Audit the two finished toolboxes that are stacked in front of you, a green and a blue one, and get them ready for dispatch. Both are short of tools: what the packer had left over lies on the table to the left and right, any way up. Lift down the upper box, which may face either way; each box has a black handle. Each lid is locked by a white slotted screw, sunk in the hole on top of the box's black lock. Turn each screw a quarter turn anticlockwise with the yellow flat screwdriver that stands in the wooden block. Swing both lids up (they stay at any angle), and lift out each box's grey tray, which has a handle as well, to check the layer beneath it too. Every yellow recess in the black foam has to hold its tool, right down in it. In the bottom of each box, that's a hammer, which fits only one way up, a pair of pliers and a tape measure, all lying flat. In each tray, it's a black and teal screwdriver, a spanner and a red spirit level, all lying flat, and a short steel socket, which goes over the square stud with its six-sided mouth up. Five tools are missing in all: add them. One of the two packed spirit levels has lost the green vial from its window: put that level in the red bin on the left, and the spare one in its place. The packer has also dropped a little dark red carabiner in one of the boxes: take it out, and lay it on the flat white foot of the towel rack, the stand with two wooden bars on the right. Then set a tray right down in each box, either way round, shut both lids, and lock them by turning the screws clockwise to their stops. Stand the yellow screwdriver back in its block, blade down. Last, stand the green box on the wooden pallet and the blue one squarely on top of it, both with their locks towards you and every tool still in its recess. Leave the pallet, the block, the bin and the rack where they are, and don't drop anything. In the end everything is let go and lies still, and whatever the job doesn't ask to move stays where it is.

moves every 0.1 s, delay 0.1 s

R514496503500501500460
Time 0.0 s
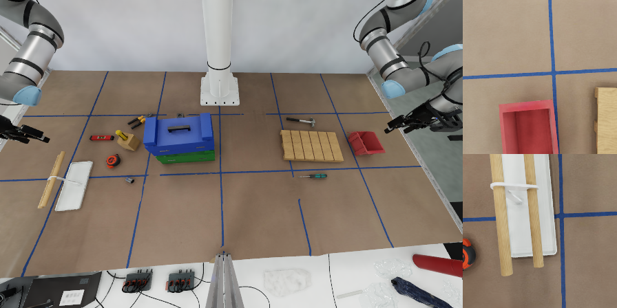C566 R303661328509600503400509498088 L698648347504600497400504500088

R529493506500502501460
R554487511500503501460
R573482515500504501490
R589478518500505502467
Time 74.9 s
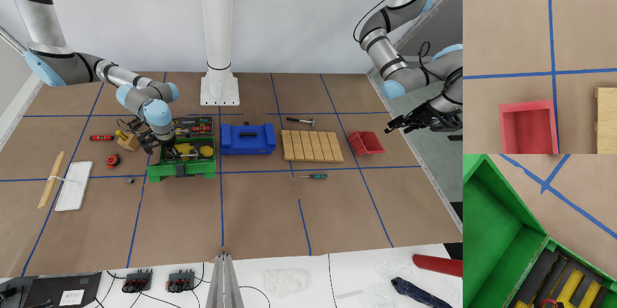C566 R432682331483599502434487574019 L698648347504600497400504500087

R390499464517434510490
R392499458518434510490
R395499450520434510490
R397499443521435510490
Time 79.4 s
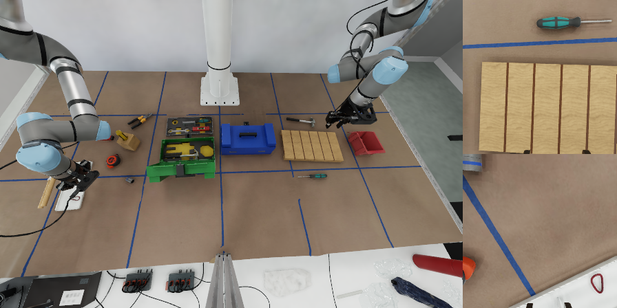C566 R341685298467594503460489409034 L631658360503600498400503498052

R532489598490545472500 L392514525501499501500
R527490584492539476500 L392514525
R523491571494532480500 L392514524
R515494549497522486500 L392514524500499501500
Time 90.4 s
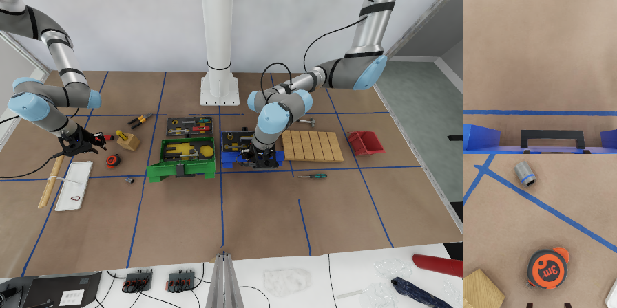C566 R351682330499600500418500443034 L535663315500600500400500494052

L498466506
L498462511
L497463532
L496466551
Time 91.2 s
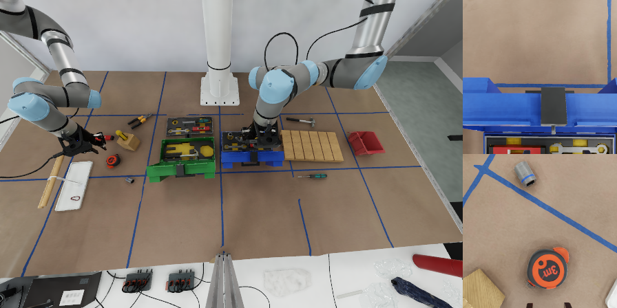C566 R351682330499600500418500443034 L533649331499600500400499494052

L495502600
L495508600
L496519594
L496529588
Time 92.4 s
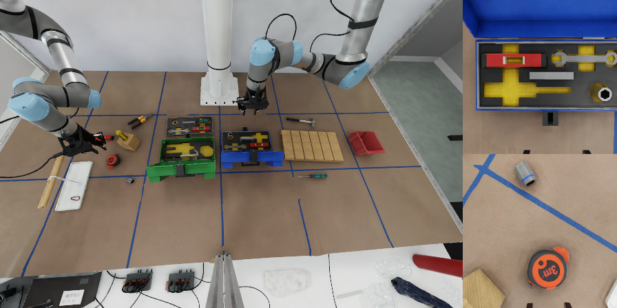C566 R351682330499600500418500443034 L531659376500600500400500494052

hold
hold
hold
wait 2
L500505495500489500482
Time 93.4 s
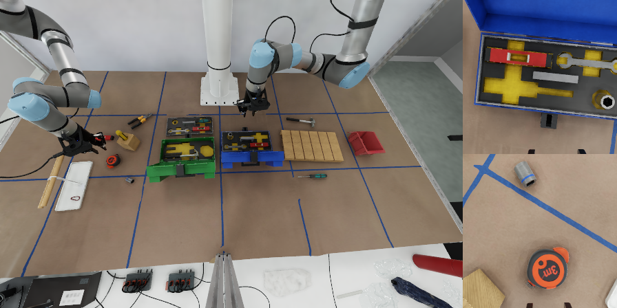C566 R351682330499600500418500443034 L531661375499600500402499479038

L503534468501432500500
L503536467500429499500
L503536466500427499500
L502536466500427499500
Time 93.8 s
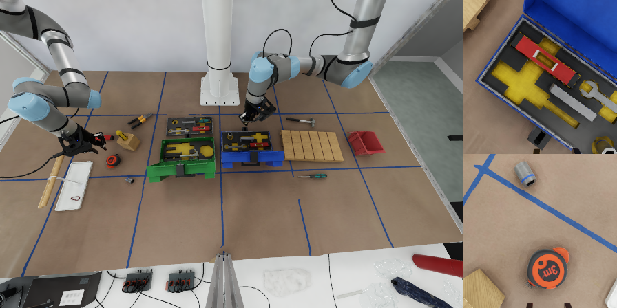C566 R351682330499600500418500443034 L531669368500600500427500431034

L502536466500427500500
L502536469500435500500
L502536473500444500500
L502536481500460500500
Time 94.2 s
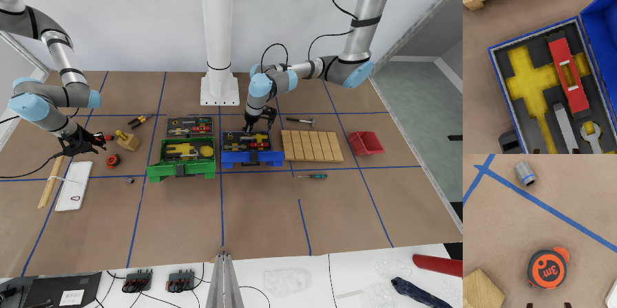C566 R351682330499600500418500443034 L532678360500600500478500402034

L501537487500475500500
L501528492500486500500
L500520496500493500500
L500512499500497500500
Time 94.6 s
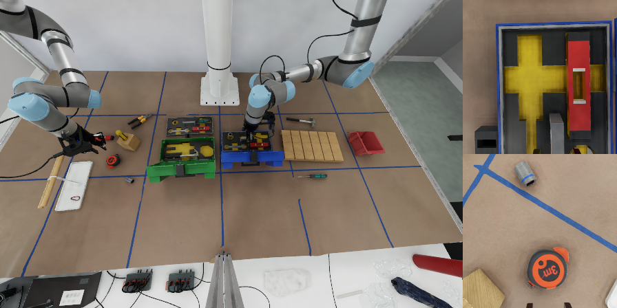C566 R351682330499600500418500443034 L532686357500600500504500400034

L501507499
L501504500
L501503500
L501502500
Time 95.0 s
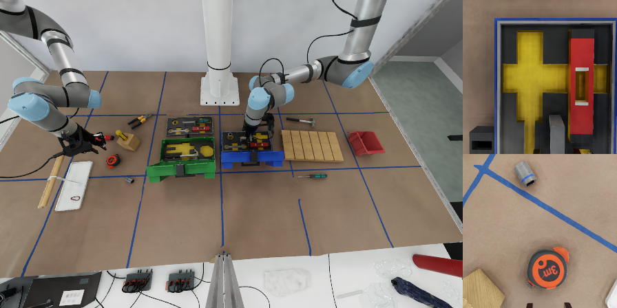C566 R351682330499600500418500443034 L532688356500600500506500400034

hold
hold
hold
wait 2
L500499500500500500466
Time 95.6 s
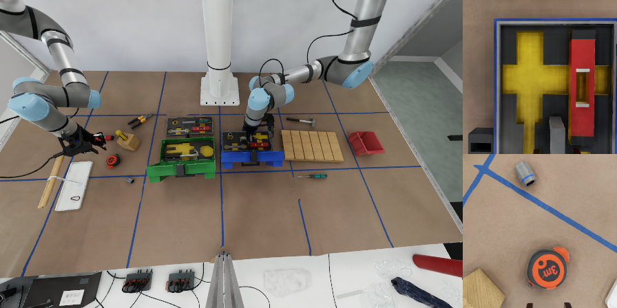C566 R351682330499600500418500443034 L532688356500600500506500400034

L500499500500500500466
L500499500500500500466
hold
L500499500500500500475
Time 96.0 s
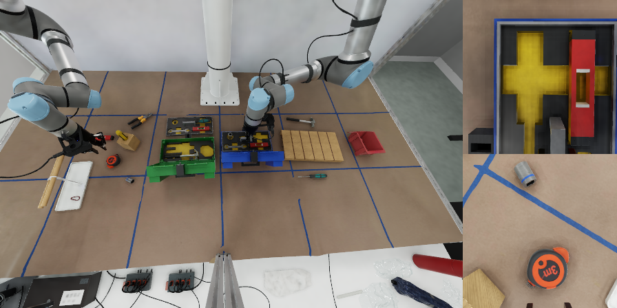C566 R351682330499600500418500443034 L532688356500600500507500400019

L500499500500500500487
L499499500500500500487
L499499500500500500487
L499500500
L499500499
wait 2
L500488500
L501477500
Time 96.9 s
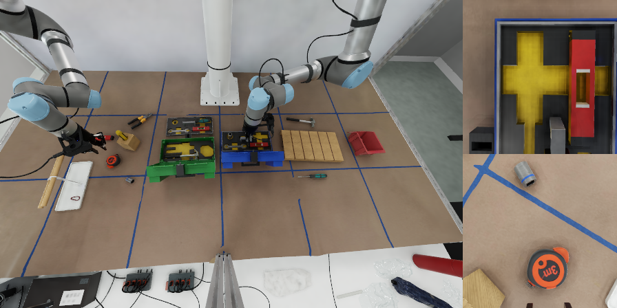C566 R351682330499600500418500443034 L532688357500600500506500400013

L500468506
L497463512
L493465530
L489468546
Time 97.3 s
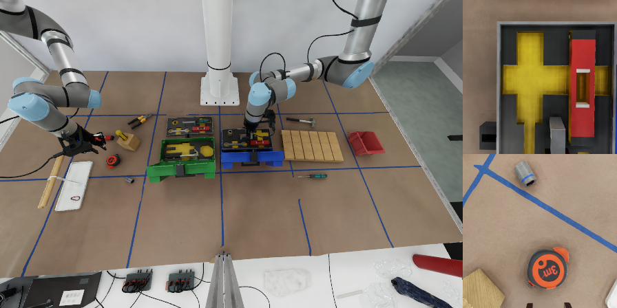C566 R351682330499600500418500443034 L532680358500600500506500400013

L486477562
L485484573
L484491578
L483496581
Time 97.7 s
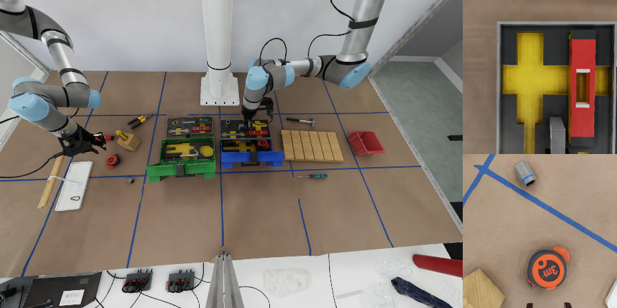C566 R351682330499600500418500443034 L528675371500600500506500400013

L484507579
L484516575
L488533559
L492548543
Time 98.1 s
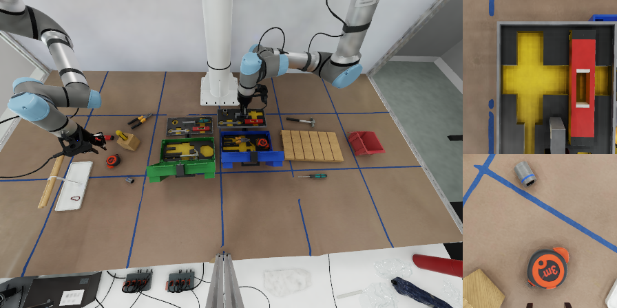C566 R351682330499600500418500443034 L524676389500600500506500400013

L495555527
L498560515
L500551508
L501541505
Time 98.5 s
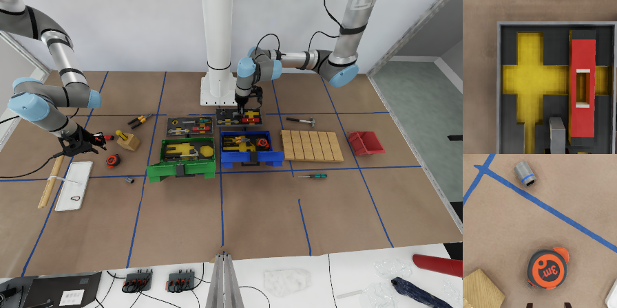C566 R351682330499600500418500443034 L522688397500600500506500400013

L501530503
L502522502
L502514501
L502509501
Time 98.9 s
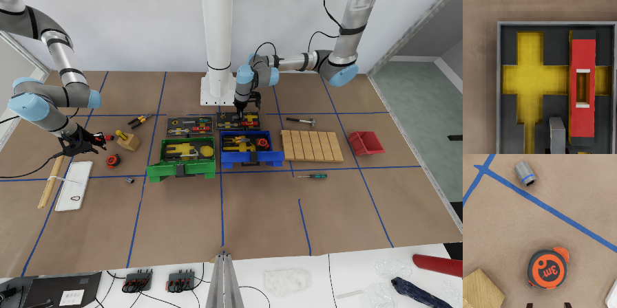C566 R351682330499600500418500443034 L522696398500600500506500400013

L501505501
L501503501
L501502501
hold
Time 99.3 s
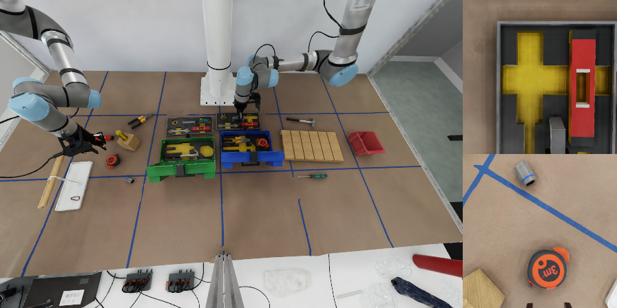C566 R351682330499600500418500443034 L522698398500600500506500400013

hold
hold
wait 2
L500499500500500500521
L500499500500500500521
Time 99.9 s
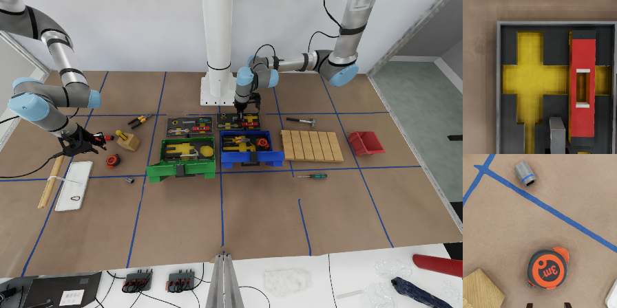C566 R351682330499600500418500443034 L522698398500600500507500400013

L500499500500500500521
L500499500500500500521
L500500500500500500517
hold
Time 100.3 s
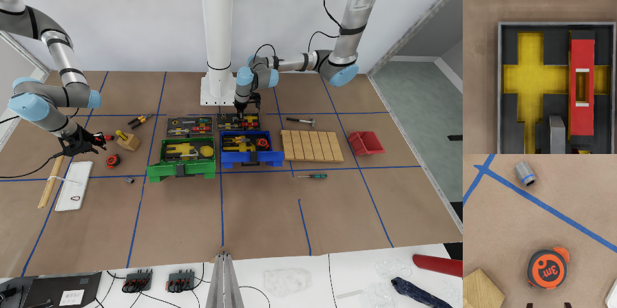C566 R351682330499600500418500443034 L522698398500600500507500400034

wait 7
L500488500
L500476500
L503470498
L507467495
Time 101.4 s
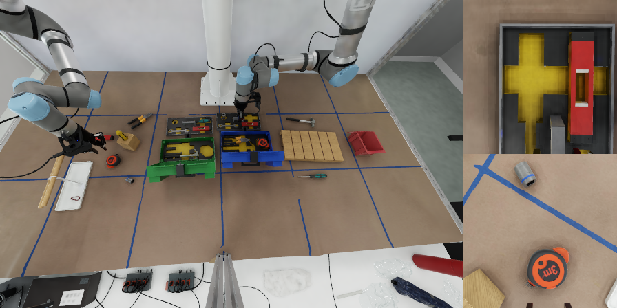C566 R351682330499600500418500443034 L522696398501600500507500400034

L520476489
L533485482
L538497481
L538505480
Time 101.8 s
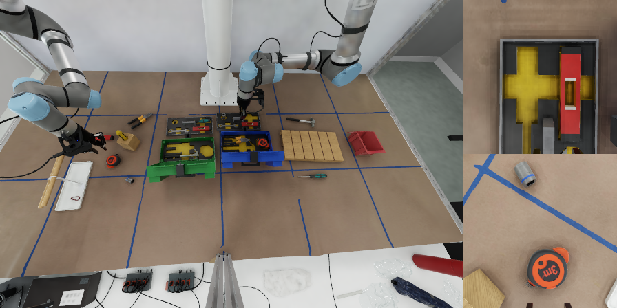C566 R351682330499600500418500443034 L526690396500600500507500400034

L528506485
L518505490
L511503495
L506502497
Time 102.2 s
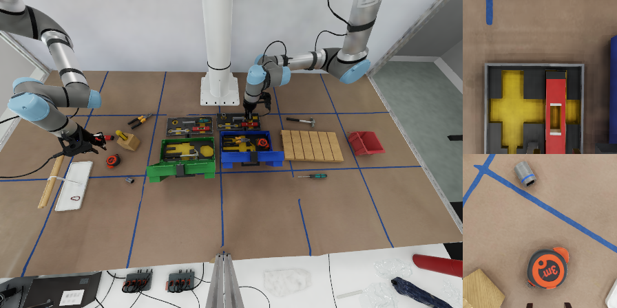C566 R351682330499600500418500443034 L533691392500600500507500400034

L502501499
hold
hold
L498499501
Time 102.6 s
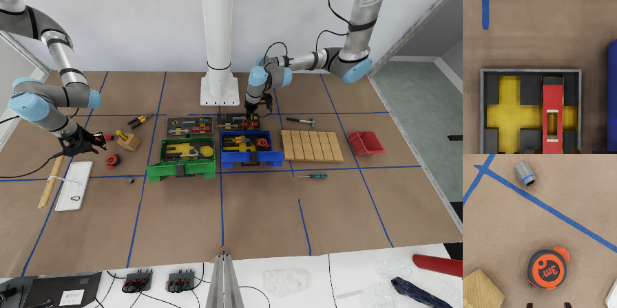C566 R351682330499600500418500443034 L535692392500600500507500400034

L498499501
L498499501
L498499501
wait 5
L510505500
L519511501
L523517501
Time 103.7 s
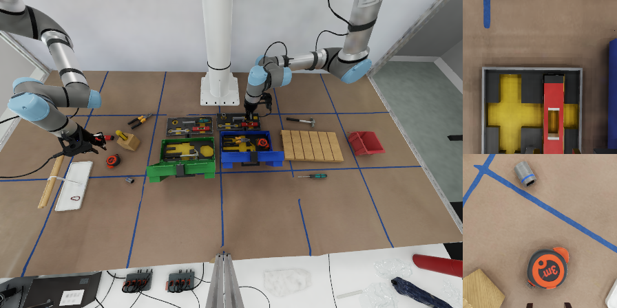C566 R351682330499600500418500443034 L535692392500600500507500400034

L525521501
L520524500
L515526500
L509526500
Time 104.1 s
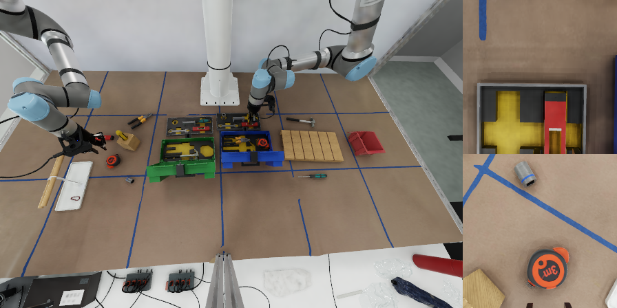C566 R351682330499600500418500443034 L540696392500600500506500400034

L505526500
L503520500
L502514500
L502509500
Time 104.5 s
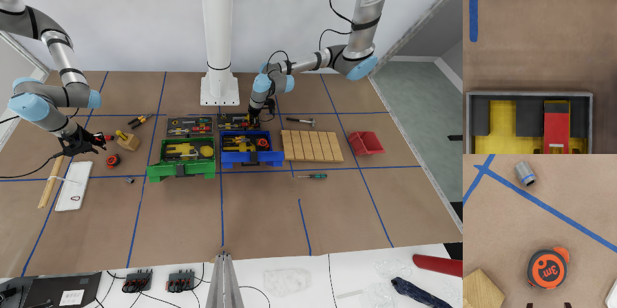C566 R351682330499600500418500443034 L541701392500600500506500400034

L502505500
L501503500
hold
hold
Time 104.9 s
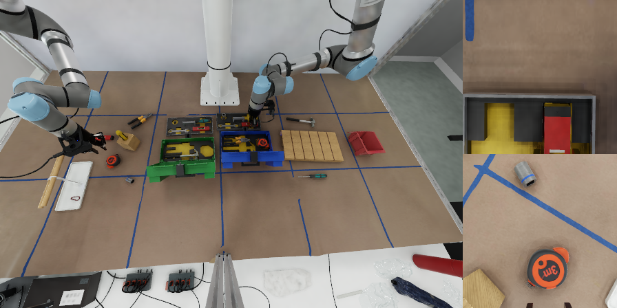C566 R351682330499600500418500443034 L541703392500600500506500400034

hold
hold
hold
L500499500500500500466
L500499500500500500466
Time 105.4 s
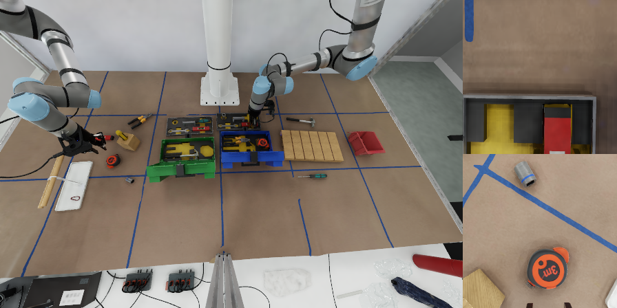C566 R351682330499600500418500443034 L541704392500600500507500400034

L500498500500500501466
hold
L500499500500500500475
L500500499500500500476
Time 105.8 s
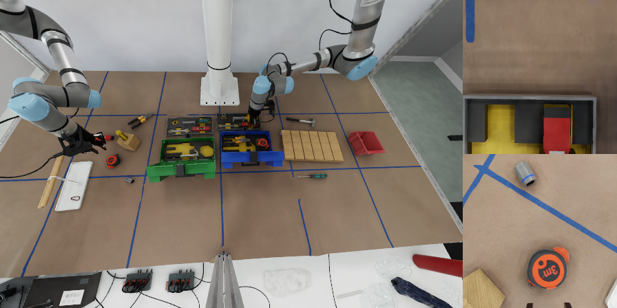C566 R351682330499600500418500443034 L542703392500600500507500400024

L500500499500500500476
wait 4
L500489500
L500477500
L500461500500502500490
L500448500500505500490
L510446499500509500490
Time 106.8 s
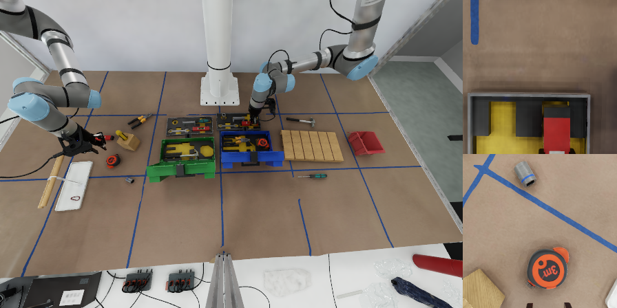C566 R351682330499600500418500443034 L541697392500600500506500400024

L520448497500513500490
L544459492500518500490
L566469488500522500490
L584479484500524500490
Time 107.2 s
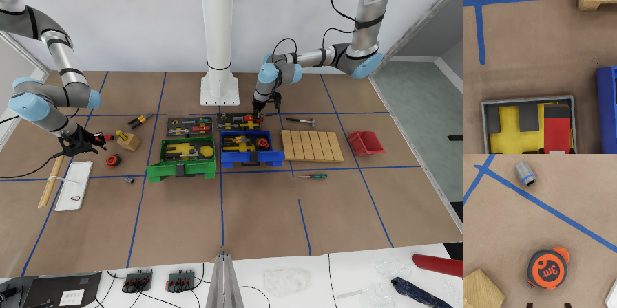C566 R351682330499600500418500443034 L546687391500600500496500400024

L597487482500526500490
L603491481500527500490
L607494480500527500490
L608495480500527501490
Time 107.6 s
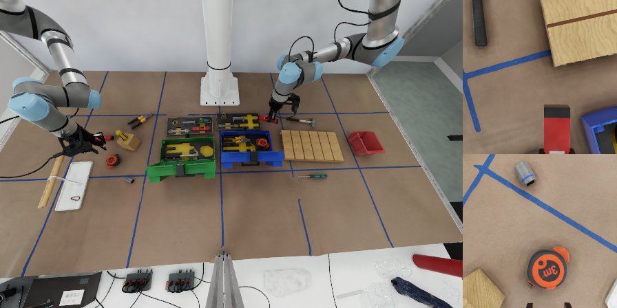C566 R351682330499600500418500443034 L568683387500600500475500403024

L609495480500527501490
L610496480500527501490
L611497480500527500490
L611497480500527500490
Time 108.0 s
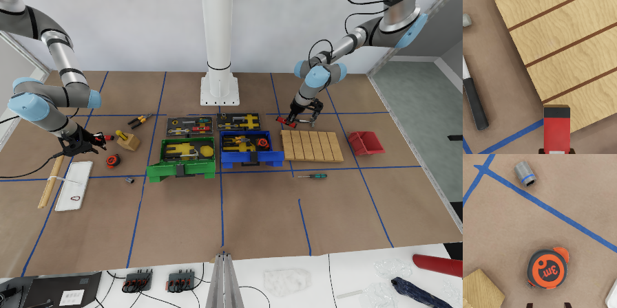C566 R351682330499600500418500443034 L594682382500600500454500411024

L610497480500527500490
L610497480500527500490
L610497480500527500490
L611497480500527500490
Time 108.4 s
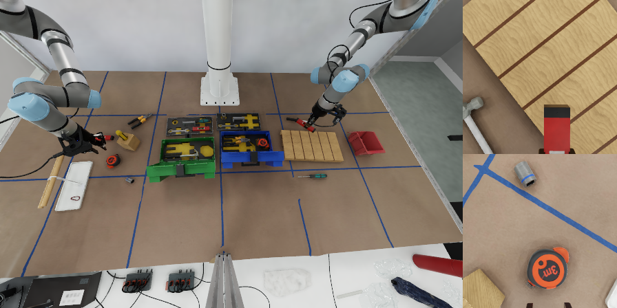C566 R351682330499600500418500443034 L621681377500600500435500424024

L611497481500527500490
L611497481500527500490
L611497481500527500490
L610497481500527500490
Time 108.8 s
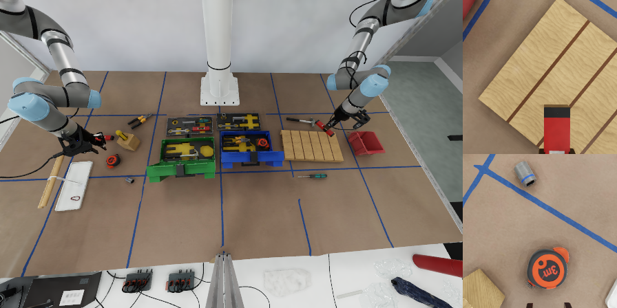C566 R351682330499600500418500443034 L647681371500600500419500441024

L610497480500527500490
L610497480500526500490
L610497480500527500490
L607497480500526500490
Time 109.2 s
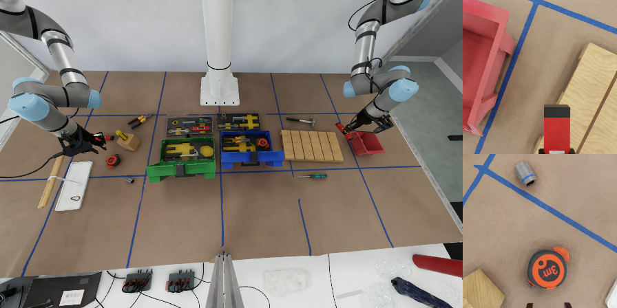C566 R351682330499600500418500443034 L674680367500600500408500461024

L605497481500526500490
L590498484500522500490
L575498487500518500490
L551499491500512501490
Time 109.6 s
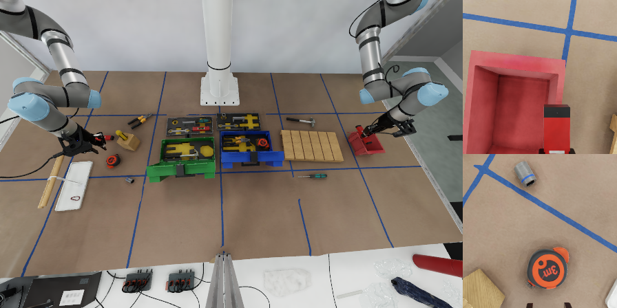C566 R351682330499600500418500443034 L699679362500600500402500481024

L532499495500508500490
L517499498500504500490
L508500499
L504500500
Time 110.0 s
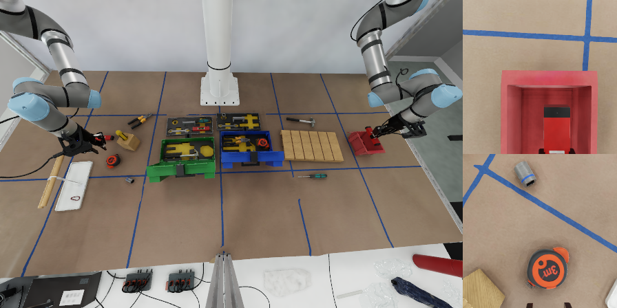C566 R351682330499600500418500443034 L708679360500600500401500489024

hold
hold
hold
hold
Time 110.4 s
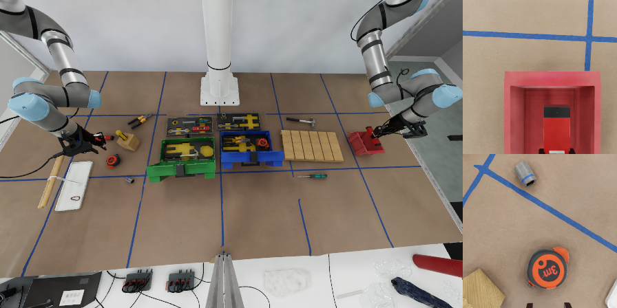C566 R351682330499600500418500443034 L709679360500600500401500489024

hold
L501508497
L502516494
L502527493
L501534494
L500539496
L500541498
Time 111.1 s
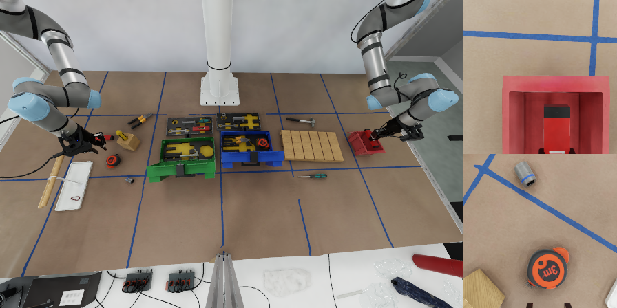C566 R351682330499600500418500443034 L710685359500600500401500489024

L499540499
L499539499
L499529500
L499519500
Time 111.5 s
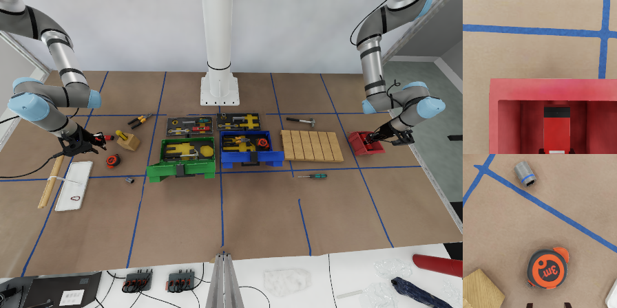C566 R351682330499600500418500443034 L710694359500600500401500489024

L499511500
L499506500
L499503500
hold
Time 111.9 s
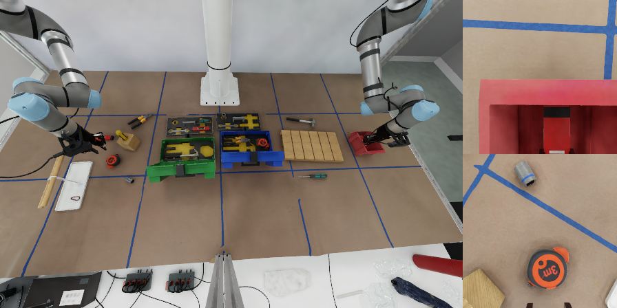C566 R351682330499600500418500443034 L710698359500600500401500489024

hold
hold
hold
hold
L500499500500501500514
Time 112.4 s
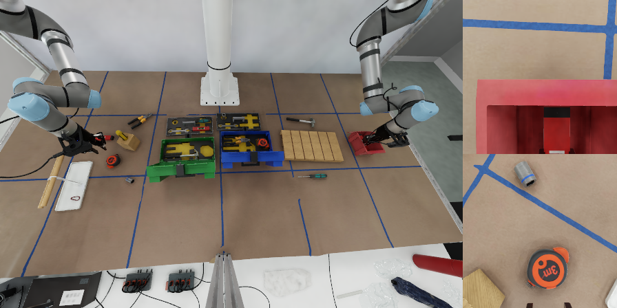C566 R351682330499600500418500443034 L710698359500600500401500489024

L500499500500501500507
L500499500500500500507
L500499500500500500507
L500500500500500500506
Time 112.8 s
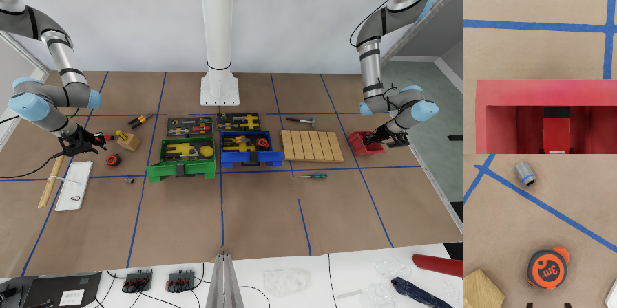C566 R351682330499600500418500443034 L710698359500600500401500490029

hold
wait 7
L501491500
L500482500
L500469500
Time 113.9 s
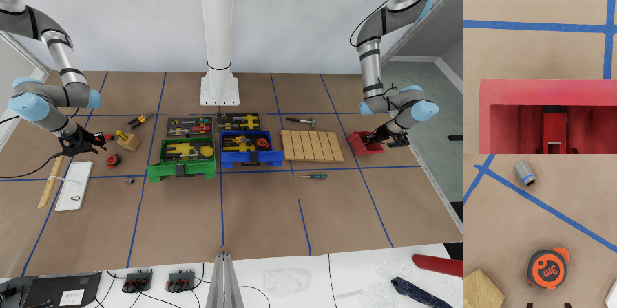C566 R351682330499600500418500443034 L710698359500600500401500490031

L499459499
L499449500
L499443500
L493447501500498501500
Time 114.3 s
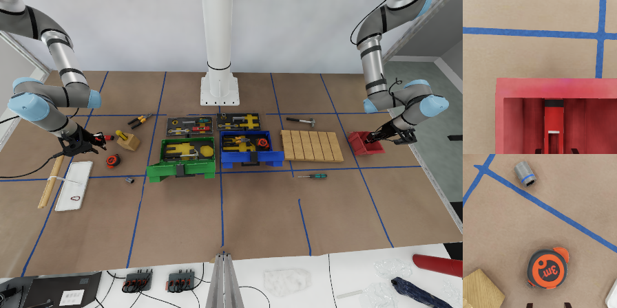C566 R351682330499600500418500443034 L710689359500600500401500490031

L487454502500496501500
L465470507500488501500
L445484511500481500500
L424497515500473500500
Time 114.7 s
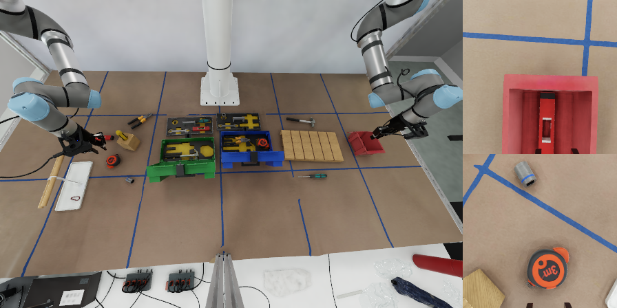C566 R351682330499600500418500443034 L707678359500600500401500486031

L409505519500467500500
L400510523500464500500
L395512527500462500500
L395512536500461500500
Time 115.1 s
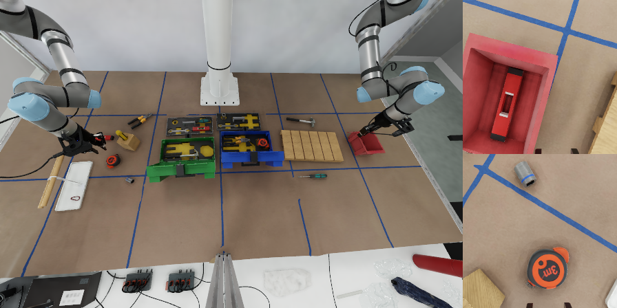C566 R351682330499600500418500443034 L687678363500600500408500461031

L397512543500460500500
L401511553500460500500
L405511560500460500500
L408510566500460500500
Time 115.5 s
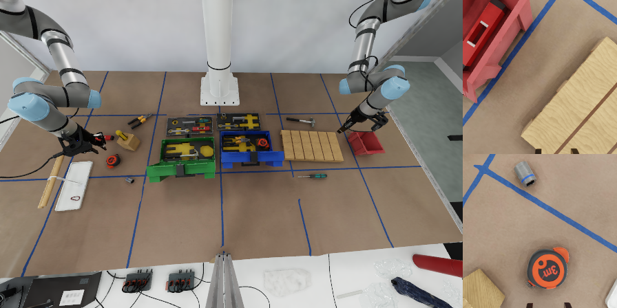C566 R351682330499600500418500443034 L662682373500600500426500433031

L411509570500460500500
L413509572500460501500
L414510573500460501500
L423512565499464501500
